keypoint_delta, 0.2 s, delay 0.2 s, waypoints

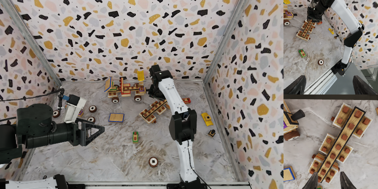R 70 750 587, -3 97 26, 93 12 -34, 38. L -171 480 254, 75 51 42, 66 -54 -52, 77. Camera 907, -2 77 63, 100 3 0

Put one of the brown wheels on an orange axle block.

R490519507541502511504501471 L500500500504498497498501503
